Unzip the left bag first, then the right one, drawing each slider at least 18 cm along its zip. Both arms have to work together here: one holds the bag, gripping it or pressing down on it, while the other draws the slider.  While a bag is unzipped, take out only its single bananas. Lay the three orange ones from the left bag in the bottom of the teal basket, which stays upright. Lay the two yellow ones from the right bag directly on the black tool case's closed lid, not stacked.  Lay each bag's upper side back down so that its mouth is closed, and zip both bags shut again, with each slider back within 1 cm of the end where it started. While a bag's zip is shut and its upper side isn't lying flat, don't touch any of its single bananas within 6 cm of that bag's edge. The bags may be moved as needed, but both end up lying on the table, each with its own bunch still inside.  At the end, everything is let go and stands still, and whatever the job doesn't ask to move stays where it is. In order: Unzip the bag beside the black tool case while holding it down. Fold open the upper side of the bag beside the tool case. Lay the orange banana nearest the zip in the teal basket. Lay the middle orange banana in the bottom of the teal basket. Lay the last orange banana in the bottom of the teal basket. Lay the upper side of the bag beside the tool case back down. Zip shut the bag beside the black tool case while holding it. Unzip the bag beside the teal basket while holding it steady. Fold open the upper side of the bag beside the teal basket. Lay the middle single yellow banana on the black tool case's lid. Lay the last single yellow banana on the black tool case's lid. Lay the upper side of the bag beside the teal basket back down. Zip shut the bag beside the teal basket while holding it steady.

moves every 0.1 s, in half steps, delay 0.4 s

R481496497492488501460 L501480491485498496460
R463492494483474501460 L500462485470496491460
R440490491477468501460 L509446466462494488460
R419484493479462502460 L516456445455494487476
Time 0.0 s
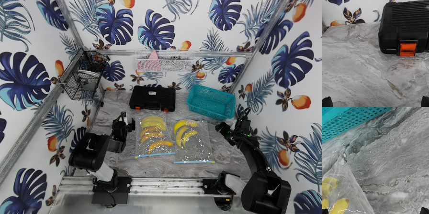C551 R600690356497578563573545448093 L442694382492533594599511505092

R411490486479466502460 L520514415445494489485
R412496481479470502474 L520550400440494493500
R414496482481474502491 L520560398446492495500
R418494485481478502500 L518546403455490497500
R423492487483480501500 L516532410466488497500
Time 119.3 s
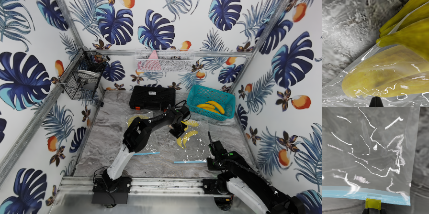C551 R580717310502599516600498500011 L537707353530595490570485570000

R427502507502508506490 L490516502502500506500
R427502507502508506490 L490516502503500507500
R428502505502506506490 L490516502503500507500
R426500505503506503490 L490516502503500507500
R425500508503506503490 L490516502503500507500
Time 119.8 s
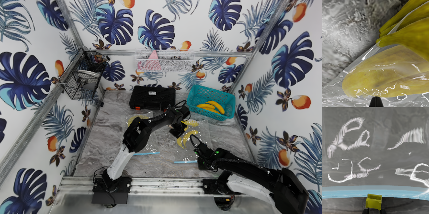C551 R566717310503599515600497501011 L537707354530595490570485570000

R425500508503506503490 L490516502503500507500
R432500509504506505490 L490516502503500507500
R441500510504506505490 L490516502503500507500
R452500510506506504490 L490516502503500507500
R465500510505504502490 L490516502503500507500
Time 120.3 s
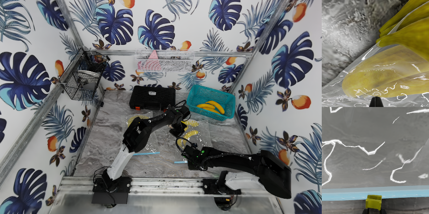C551 R552717310503599514600497500011 L537707353530595490570485570000

R470500511505504502490 L490516502503500507500
R474500511505504502490 L490516502503500507500
R474498511505502502490 L490516502503500507500
R477498512505502502490 L490516502503500507500
R477500512505502502490 L490516502503500507500
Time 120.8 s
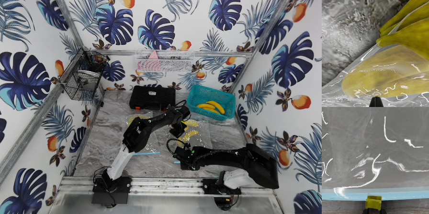C551 R543717310503599514600498499011 L537707354530595490570485569000

R477500512506502499490 L490516502503500507500
R479500511506502499490 L490518502503500507500
R486500513506502499490 L490516502503500507500
R494500511506502499490 L490516502503500507500
R498500512506500499490 L489516500503500507500
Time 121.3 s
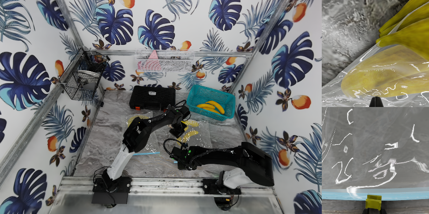C551 R538717310502599514600498498011 L537707354531595490570485569000

R500500511506500499490 L489516500503500507500
R500500511506500499490 L489518500503500507500
R500500511506500498490 L489516500503500507500
R500500511506500498490 L489518500501500508500
R500500511506500498490 L489516500501500508500
R502500510506500498490 L489518500501500508500
R504500509506500498490 L489518500501500508500
R504500509506500498490 L488516498501500508500
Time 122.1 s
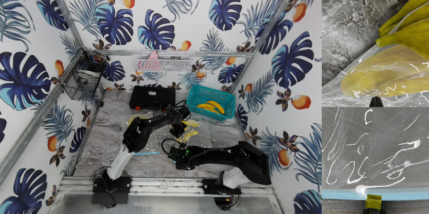C551 R536717310501599514600499498011 L537707354531595490570484569000

R503500507 L488516498501500508500
R503500507 L489516500501500508500
R503498507 L489516500501498506500
R502498506 L490516498501498506500
R502498506 L490514498501500506500
R502498506 L490514498501500506500
R502498504 L490514498499500507500
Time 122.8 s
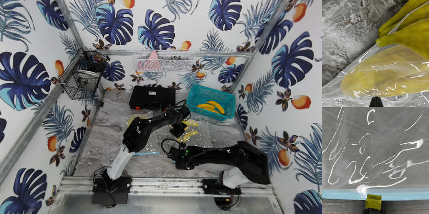C551 R536717311501599514600499498011 L537707354531595491570483569000

R502498504 L488514498499498507500
L488514497499498507500
L488516497499500507500
L487516495499500509500
L487516495499500509500
L487516495498500510500
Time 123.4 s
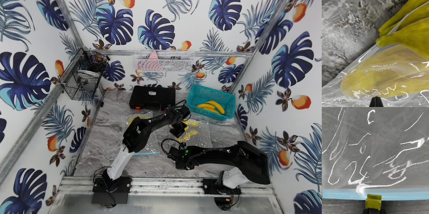C551 R536717311502599515600498498011 L537707355531595492570483569000

L486516493497498508500
R499500498500500500517 L486492493497500508500
R499500498500500500517 L486468493497500508500
R499474494487500501514 L467456488504508520500
R501452476467500503500 L452444485510516528500
R507450471450498504500 L442434481519526529500
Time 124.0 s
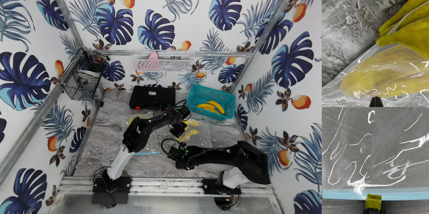C551 R536717312502599516600498498012 L538707355532595493570482569000

R524464464435498501500 L434428478523532529500
R551498457442494496496 L428422470526536526500
R566518450455492495500 L424410469529536522500
R571526452469490498500 L424406474534538518540
R572526459477492501500 L425412478537538515540
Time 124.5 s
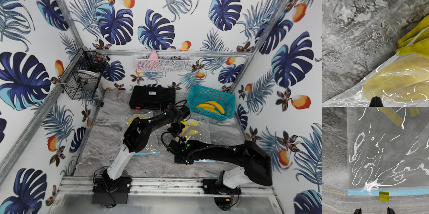C551 R534708318499599517600501495026 L529706354515599494577492564000

R569522468482492503500 L424422480538538512537
R564524473484492503500 L429428487539538510512
R542524471483448501500 L435430495543538503507
R520520470483402501500 L439432500544536501500
R504518468480366500500 L440434502545536498500
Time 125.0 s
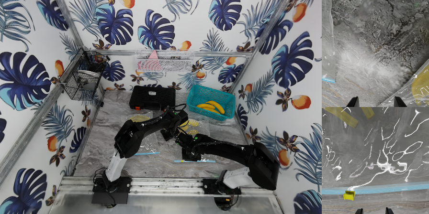C551 R546708318502600507600498495023 L513699346495600506590502544041

R503518466480350498500 L443434505546534496500
R503518466480342498500 L441436505547532493500
R502518464480344498500 L446438506547530493500
R502518464480380500500 L471444513537522491500
R500518465478392500500 L480446515537520489500
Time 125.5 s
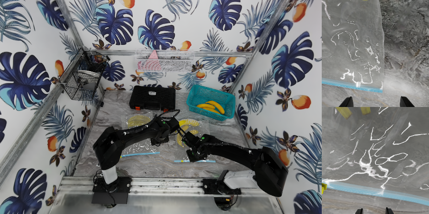C551 R553708319503600507593495535023 L496695341488596526597506524050

R500518463478404500500 L485450515535518490500
R500518463479408502500 L477454508533518490500
R500518463479422502500 L484450509530516489500
R500518463477446503500 L492452512529514487500
R500518463478468505500 L495456513528512488500
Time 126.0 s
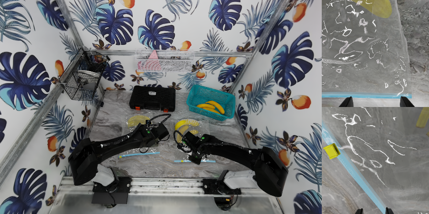C551 R553708319503600507541492591023 L483691339491589544599505509050

R499518461478482505500 L497458512527512486500
R497518462479490507500 L499458513527512486500
R497518462479494507500 L501456513527510486500
R497518462479496507500 L501456513527510486500
R496516465481498506500 L505458513522508486500
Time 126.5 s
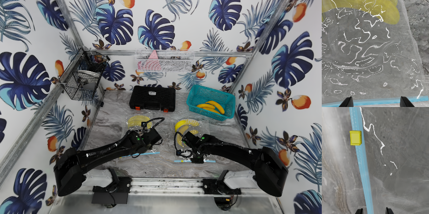C551 R553708319504600508505492600023 L477690338494584554600506501050

R492512471482500508500 L510458513518506486500
R491506478486502508500 L514460513515504485500
R493504483490502507500 L515462511513502486500
R495504487493500503500 L515462509513502486500
R497502493 L515462509512500486500
